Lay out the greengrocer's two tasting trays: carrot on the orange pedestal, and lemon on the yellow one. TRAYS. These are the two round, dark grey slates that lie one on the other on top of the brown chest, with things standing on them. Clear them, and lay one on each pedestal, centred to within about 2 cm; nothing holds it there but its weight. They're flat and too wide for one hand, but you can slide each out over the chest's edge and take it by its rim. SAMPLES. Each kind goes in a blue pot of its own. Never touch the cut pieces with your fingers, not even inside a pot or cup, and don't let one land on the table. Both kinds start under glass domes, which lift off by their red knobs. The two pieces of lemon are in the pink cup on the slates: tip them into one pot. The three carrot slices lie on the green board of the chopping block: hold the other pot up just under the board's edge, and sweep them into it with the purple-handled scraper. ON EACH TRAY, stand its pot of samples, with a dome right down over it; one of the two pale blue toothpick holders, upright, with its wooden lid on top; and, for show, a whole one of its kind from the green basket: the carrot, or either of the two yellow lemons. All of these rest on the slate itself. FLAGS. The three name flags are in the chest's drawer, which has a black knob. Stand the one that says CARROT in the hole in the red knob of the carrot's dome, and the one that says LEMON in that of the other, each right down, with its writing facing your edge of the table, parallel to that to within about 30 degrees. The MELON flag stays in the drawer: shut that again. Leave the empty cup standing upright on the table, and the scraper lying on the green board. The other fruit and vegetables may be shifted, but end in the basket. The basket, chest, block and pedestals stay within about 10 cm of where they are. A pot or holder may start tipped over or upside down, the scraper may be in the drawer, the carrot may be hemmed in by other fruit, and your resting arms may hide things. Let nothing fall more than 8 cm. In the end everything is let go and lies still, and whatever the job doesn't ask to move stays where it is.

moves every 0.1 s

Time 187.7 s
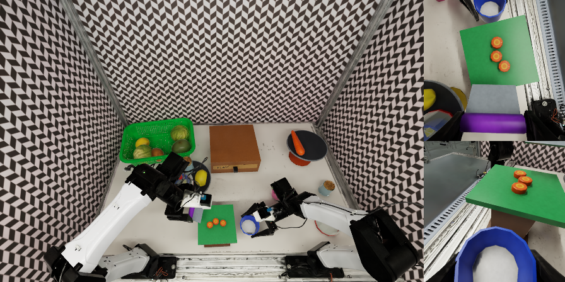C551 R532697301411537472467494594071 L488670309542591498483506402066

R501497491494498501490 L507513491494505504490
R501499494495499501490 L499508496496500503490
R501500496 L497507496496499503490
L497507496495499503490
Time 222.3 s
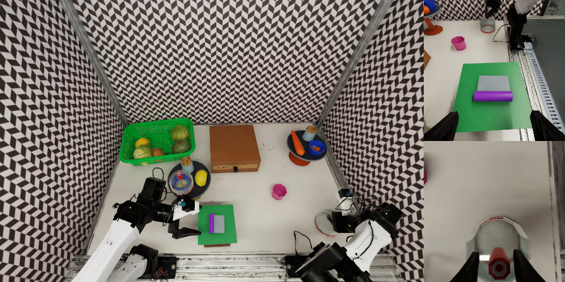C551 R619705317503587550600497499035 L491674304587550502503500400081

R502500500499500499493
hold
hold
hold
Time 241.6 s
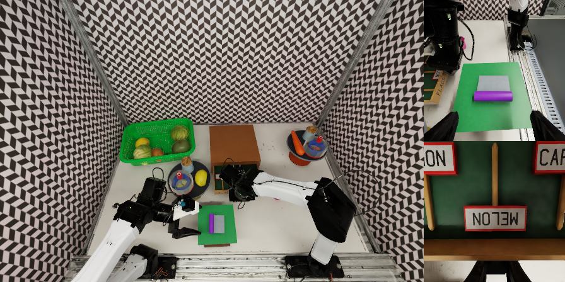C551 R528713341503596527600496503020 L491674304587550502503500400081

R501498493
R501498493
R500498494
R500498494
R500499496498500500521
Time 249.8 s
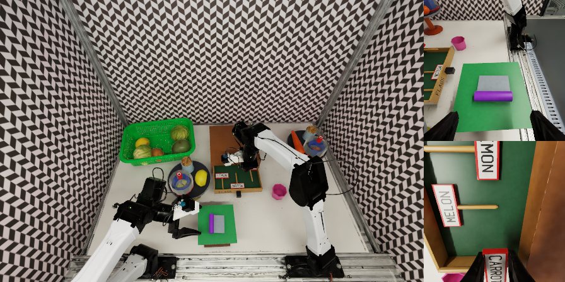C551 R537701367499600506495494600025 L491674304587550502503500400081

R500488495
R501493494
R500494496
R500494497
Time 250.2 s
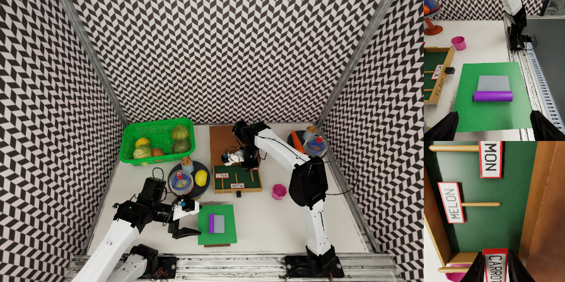C551 R538700366500600505495495600025 L491674304587550502503500400081

R499494498
R499495499
R499496500
R500498500
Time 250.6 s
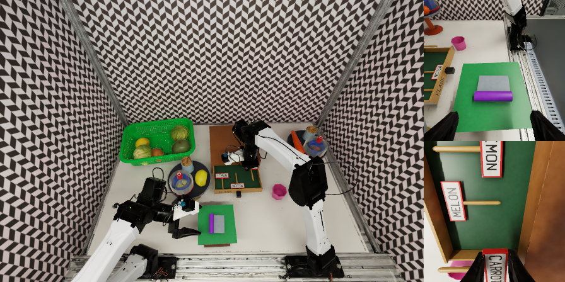C551 R538699366500600504495496600025 L491674304587550502503500400081

hold
hold
hold
hold
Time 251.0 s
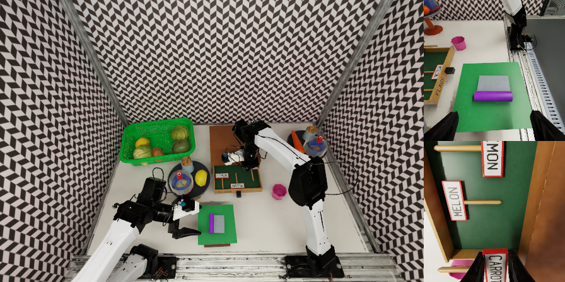C551 R538699366500600504495496600025 L491674304587550502503500400081

R512490501506501500490 L507497515501499506460
R525480502513501500490 L514493531501499511460
R541465504521500501490 L522490552502498518478
R549446510529500503490 L527489566504497523500
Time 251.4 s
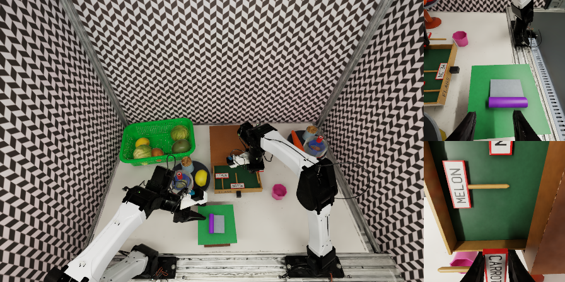C551 R546697363502600510497491599025 L497673313580560500501497400041

R553434520536499504490 L526494570505496526500
R554434524538498503490 L523500568504495527500
R554439527538497501490 L518506560503494528500
R554441529538497500490 L514512554502495528500
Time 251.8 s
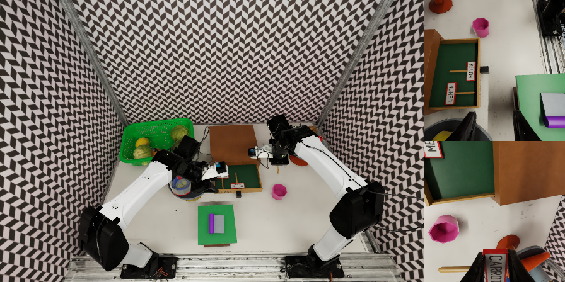C551 R565678368499591541500459591025 L507671336563577503503502400041

R553440532540496499490 L511517548501495529500
R553437533541496499490 L509519545500495529500
R546441532539495499490 L507523542500496529500
R538444531537495499490 L505527538500496529500
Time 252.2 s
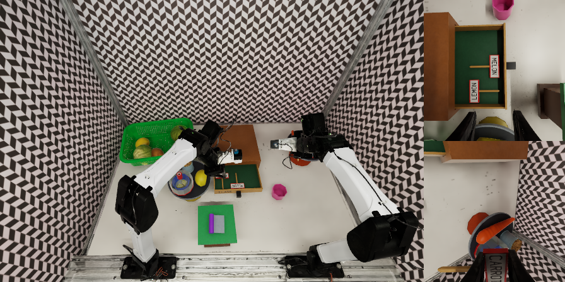C551 R584664376502574568501432574025 L515676353542590506505505400041

R528452529534494499490 L501531533499496530500
R523455526532493499490 L500533529499496530500
R521457523531494499490 L497535524499496530500
R520455521531494499490 L495536519499496529500
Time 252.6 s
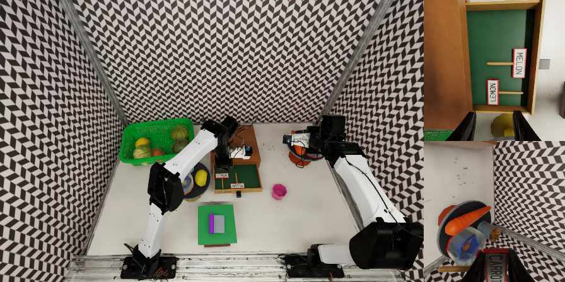C551 R595658383501558582501418558025 L519686365519598508505507400041

R517457518530495499490 L490526508498497522500
R515458516529495499490 L488515500498498516500
R513460513528495499490 L486505494498498510500
R513461511527496498490 L490500496499498507500
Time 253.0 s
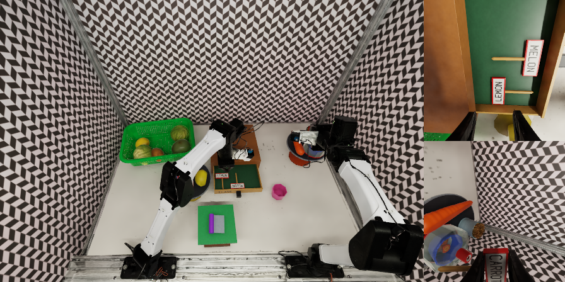C551 R601655388500543590502410543025 L518691367507599507506507400041

R512462510526496498490 L494502497499499505500
R511462508526496498490 L495502497500499504500
R511464507526496497490 L497504498499499503500
R510467506525497497490 L499505498
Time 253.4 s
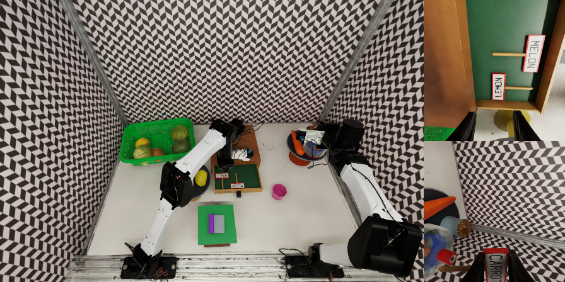C551 R607652391499529596502404529025 L517691367504600508506508400041

R509469505524497497490 L499504498
R509470505523497497490 L500503499
R509474504522498498490
R509478504520498498490
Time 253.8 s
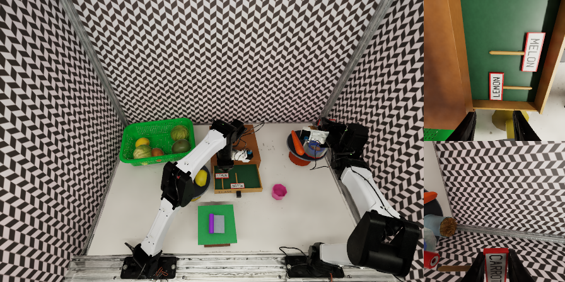C551 R610649393499516599501401516025 L517692366502600506507506400041

R508481503519498499490
R508481502519498499490
R505486500517498499490
R503491499515498498490
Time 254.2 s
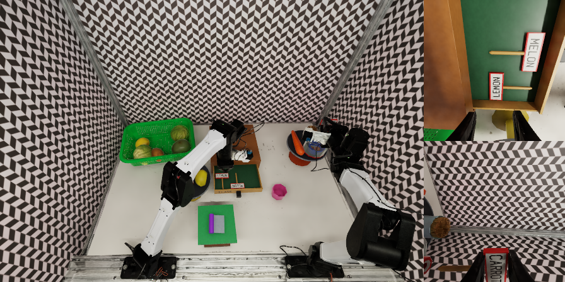C551 R613650394499508600501400508025 L517692366502600506507506400041

R501496498514498498490
R501499498513499498490
R501494497512499498490
R500487496511499498490
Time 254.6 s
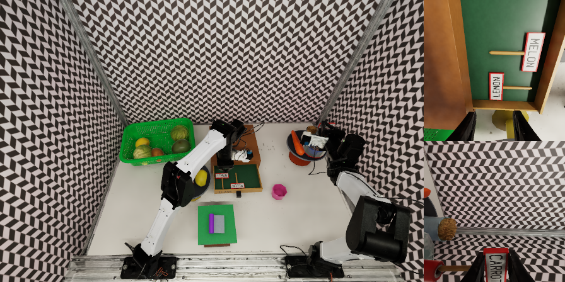C551 R614655395498504600501400504025 L517692366502600506507506400041

R499480496510499498490
R499482495509499498490
R499485495508499499490
R499485495508499499490
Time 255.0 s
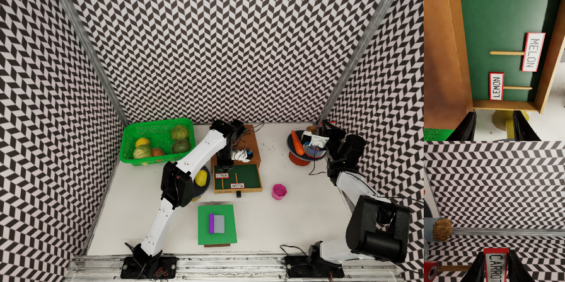C551 R614654395498501600501400501025 L517692366503600507507506400041

R499486496507500499490
R499486497506500499490
R499488497504500499490
R499491497503500499490
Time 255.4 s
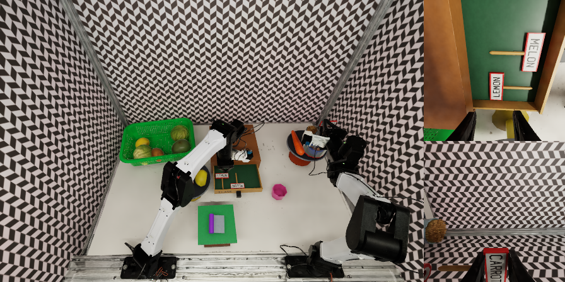C551 R614652394498497600501400497025 L517692366503600507507506400041

R499494498
R500497499
hold
hold
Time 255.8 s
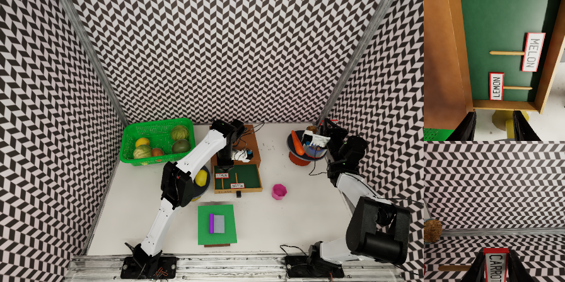C551 R614650394497495600500400495025 L517692366503600507507506400041

hold
R500503499
R500505497499500499490
R500507496
R500507496
R500504497
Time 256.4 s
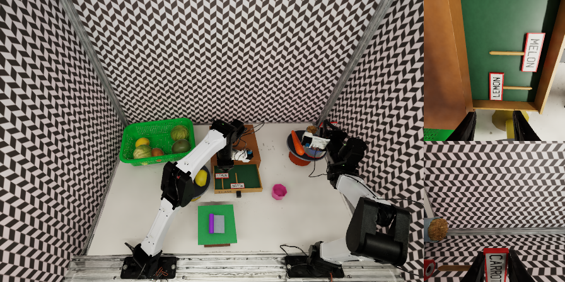C551 R614653393498497600501400497025 L517692366503600506507506400041

hold
R500501499
R500504500
R500507500
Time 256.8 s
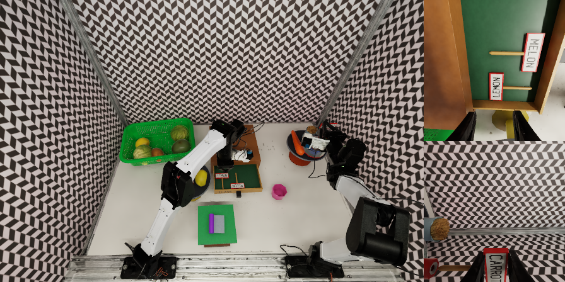C551 R614653392498496600500400496025 L517692366503600506507506400041

R500509500
R501511501
R501514502
R501514503
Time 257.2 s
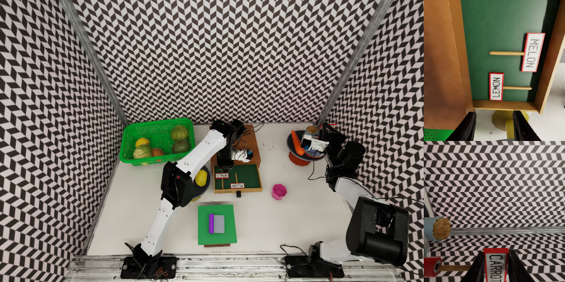C551 R613654392497495600500400495025 L517692366503600506507506400041

R501516504
R501517504
R501519504
R501519504497500499490
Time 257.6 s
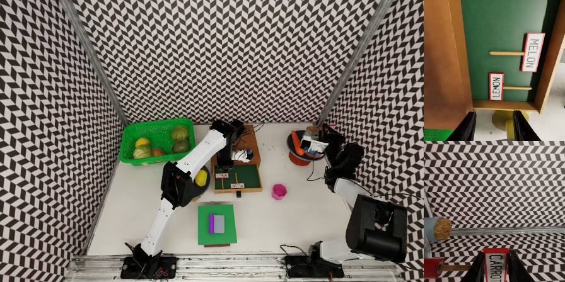C551 R614655392497493600499400493025 L517692366503600506507506400041

R501519504496500499490
R501518503496500499490
R501518503496500499490
R501518503495500500490
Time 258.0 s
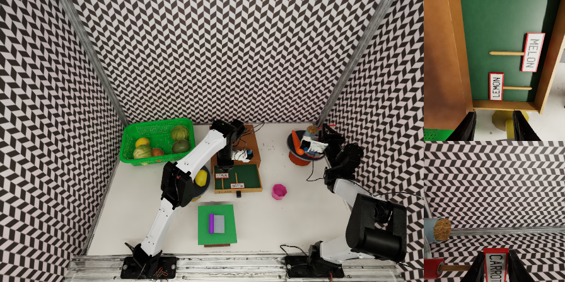C551 R614656392497492600499400492025 L517692366503600506507506400041

R501518504495500500490
R501516503496500500490
R500511502497500500490
R500505501
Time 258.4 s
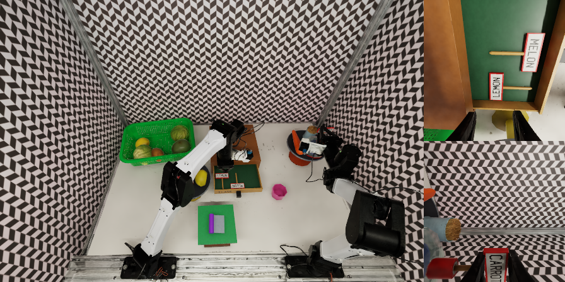C551 R614660393497496600499400496025 L517692366503600506507506400041

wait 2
L502513500499501501500
L503526500498501502500
L503538499496502504500
L503546498495502504500
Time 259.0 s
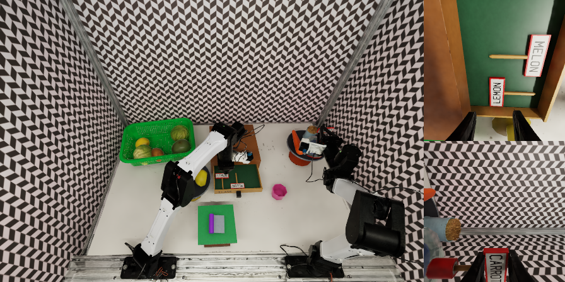C551 R614660393497496600498400496025 L517696367502600506506505400041

L503544499496502504500
L501541499497502503500
L501534499498502502500
L500530500
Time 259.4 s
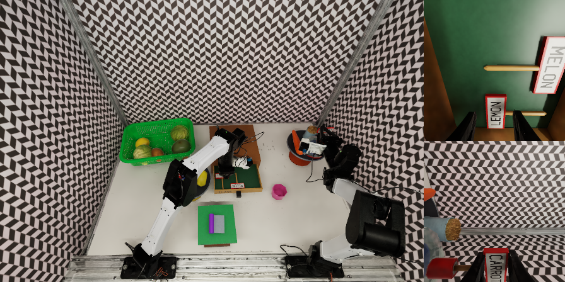C551 R614660393497496600498400496025 L518706367500600503505503400041

L500522500499501501495
L500516499499501501495
L499512498
L498511497
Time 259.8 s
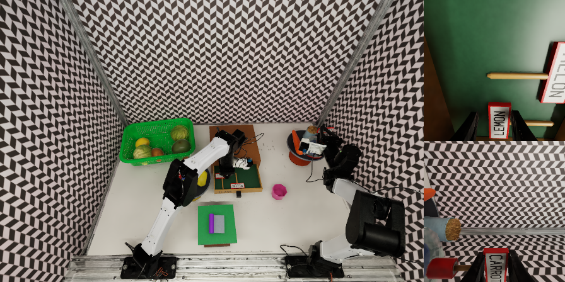C551 R614660393497496600498400496025 L519708368502600505505505400036

L497511495498501503500
L496511495497501503500
L496510495498501503495
L497508497498501502495
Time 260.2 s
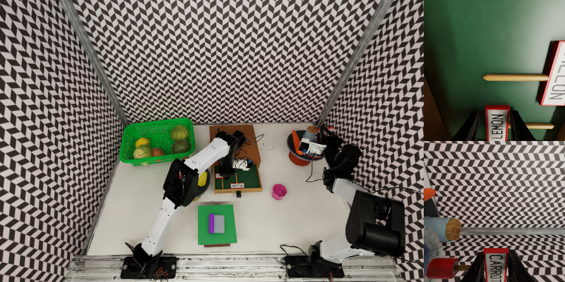C551 R614660393497496600498400496025 L519709367501600503505503400033

L497506498
L497506499
L498506499
L497506499
L498506499499500501468
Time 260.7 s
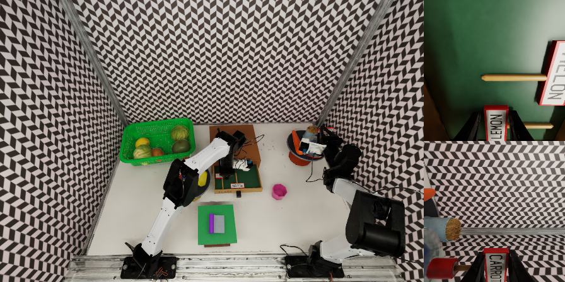C551 R614660393497496600498400496025 L519709367501600503504503400022

L498506499499500501468
L497506499499499502488
L497506500
L497506500
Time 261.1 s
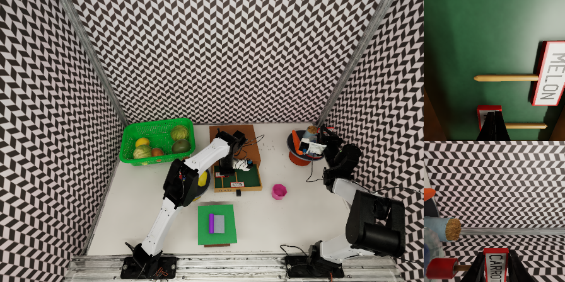C551 R614660393497496600498400496025 L519710366501600503504503400000

L497505500
L497499500
L497492500
L498485499
L497478499
L497470499501500500500
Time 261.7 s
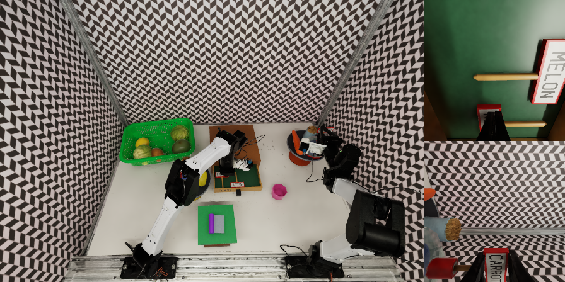C551 R614660393497496600498400496025 L518709366499600501504501400000

L498464499
L499459500503500498500
L499456501504499497500
L498465499503499498500
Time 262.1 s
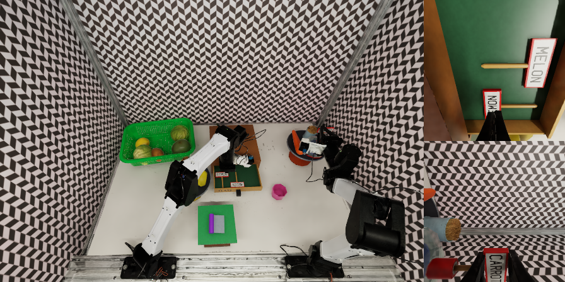C551 R614660393497496600498400496025 L519701367500600503504503400000

L497476498
L497481498
L499482500503500498500
L500482501503500498500
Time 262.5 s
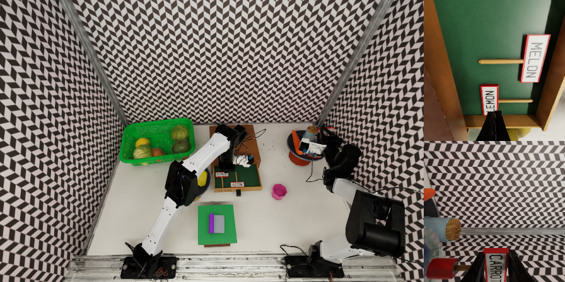C551 R614660393497496600498400496025 L518700366499600502504502400000

L500482501503500498500
L500482501503499498500
L500484501503499498500
L500487501502500498500
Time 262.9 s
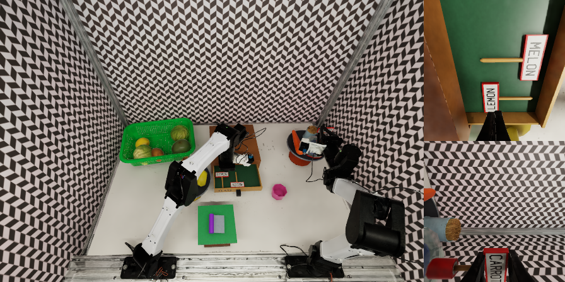C551 R614660393497496600498400496025 L518699366500600503504503400000

L500489501
L500490501
L500493501
L501497500
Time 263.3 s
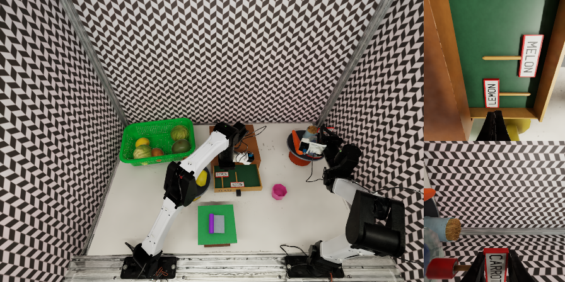C551 R614660393497496600498400496025 L518696366501600504504504400000

hold
L501503500
L500502500
L501502500
L501502500
L501502500
L500502500
L501502500
L501502500
L501502500
L500502500
L500502500
L500507501501500501538
L501513502501500501538
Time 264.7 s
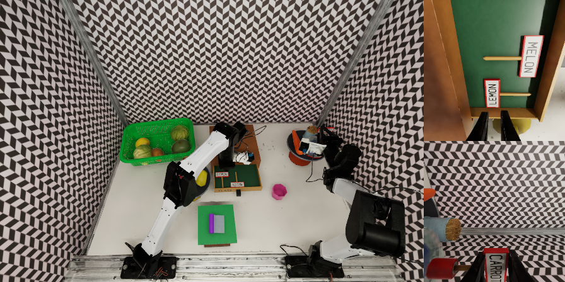C551 R614660393497496600498400496025 L518696366501600505504505400025

L500517503501500502524
L499516505
L499516506503500501500
L498518505503500502500
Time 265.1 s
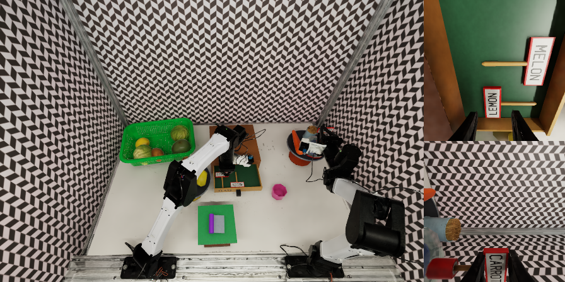C551 R614660393497496600498400496025 L518702367500600504504504400038

L498517504503500502500
L500511506504499501500
L500505505504499500500
L500505504503500500500
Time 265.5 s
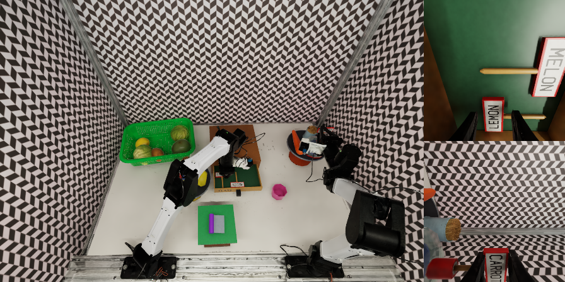C551 R614660393497496600498400496025 L518707367500600505504505400038

L499505502
L498505501
L498506501
L498505501
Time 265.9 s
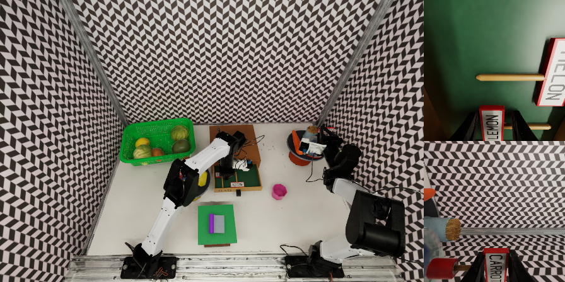C551 R614660393497496600498400496025 L518710367499600504504504400038

L499503502
L499502502
L498500502
L498500502
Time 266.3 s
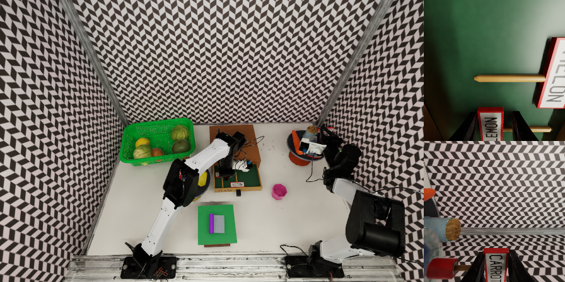C551 R614660393497496600498400496025 L518711367499600504504504400038

L498500502
L498500502
L498500502
L499501501
L499500501
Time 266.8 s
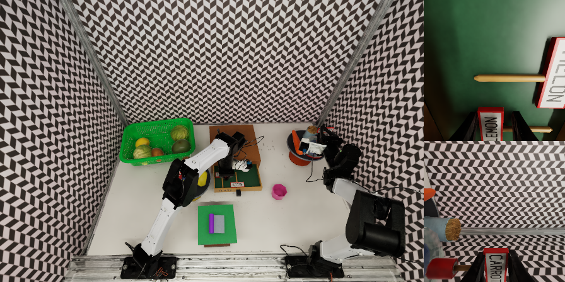C551 R614660393497496600498400496025 L518711367500600505504505400038

hold
hold
hold
L499501501501500501493
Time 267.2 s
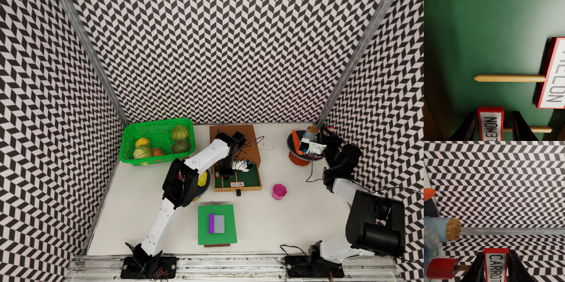C551 R614660393497496600498400496025 L518711367500600505504505400036

L499501502500500501493
L499501502500500501465
L499501501500500500469
L501501500499500500476
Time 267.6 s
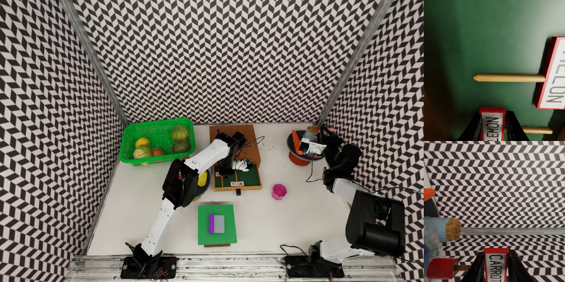C551 R614660393497496600498400496025 L518711368499600507504507400025

L500501500499500500476
L500501499499500500476
L500494500
L501488500
L501482500
L500480498
L498483495
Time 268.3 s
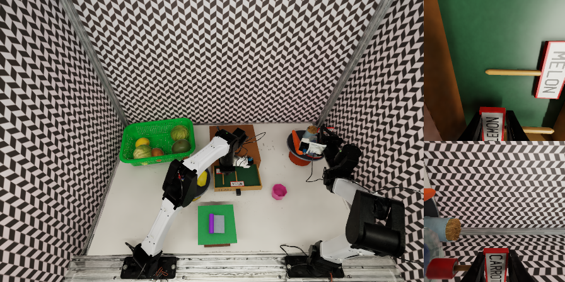C551 R614660393497496600498400496025 L519705369501600510504509401025

L497485494497500501490
L497485494496500501490
L497485494496500502490
L497486494496500502490
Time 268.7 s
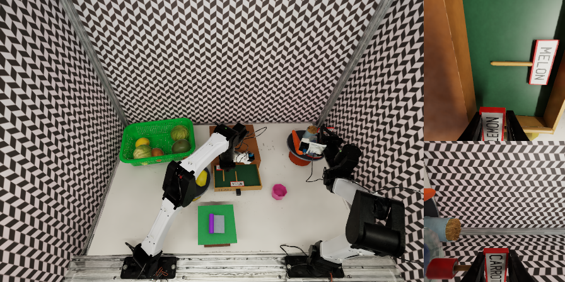C551 R614660393497496600498400496025 L519697370502599512504511401025

L497492492495500503490
L495503491494500504490
L496509491494500504490
L496512493494500503490
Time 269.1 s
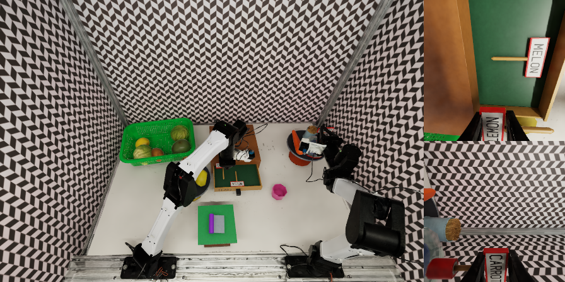C551 R614660393497496600498400496025 L519693369502599511504511401025

L497512495495500502490
L499512495495500502490
L499512495496500502490
L499511496496500502490
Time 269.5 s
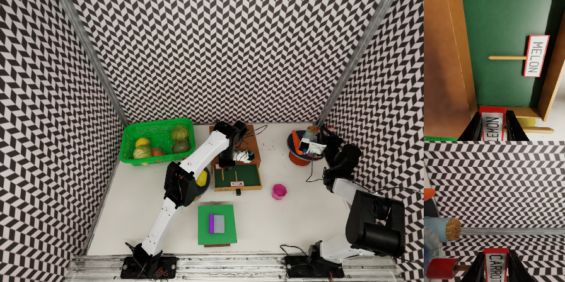C551 R614660393497496600498400496025 L518695368500600509504509400025

L499507498
L500503498
hold
L501498499
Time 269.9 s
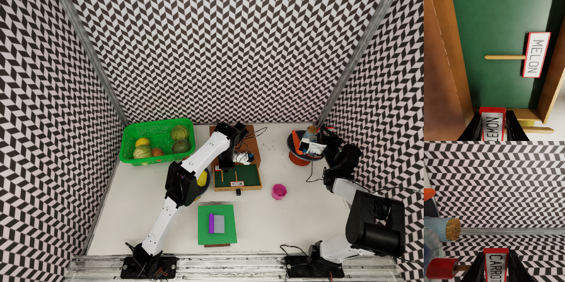C551 R614660393497496600498400496025 L518697368498600507504507400025

L502497500
L502497501
L502497501
L501498500
hold
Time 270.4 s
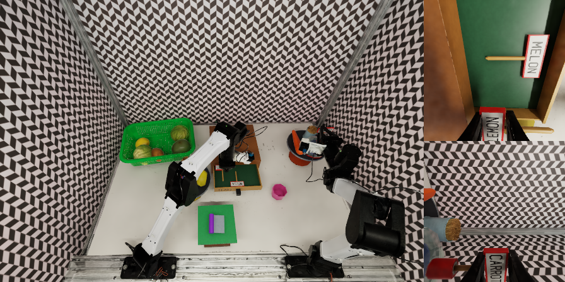C551 R614660393497496600498400496025 L518696368499600507504507400025

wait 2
R500499500500500500517 L496488500506500500490
R500499500500500500517 L494476500512500500490
R500500500500500500515 L489457501521499500490
L490436506529500498490
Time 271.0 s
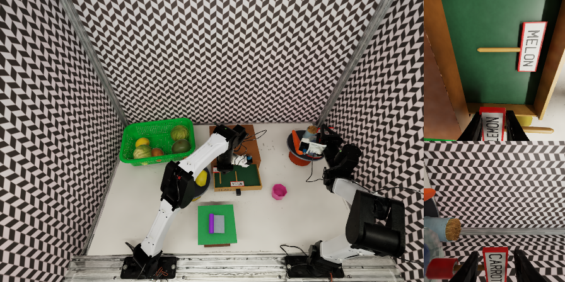C551 R614660393497496600498400496040 L515695365496599511503511401025

L488424508536499496490
L484423510538499497490
R500499488 L477428509540498498490
R500500477 L474429510541498499490
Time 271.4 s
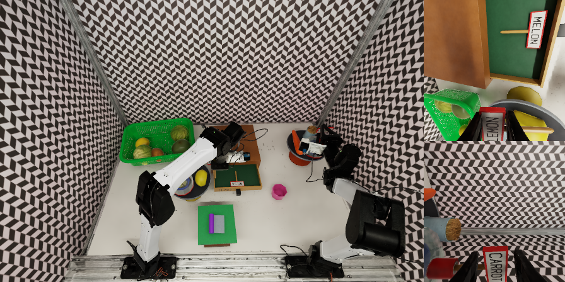C551 R614660392497496600498400496040 L509675362498591541502541409025

R500497467 L471431508543498499490
R500491462 L470429508544498499490
R498487466500500500500 L471434506542498498490
R496490470 L472439505540498498490
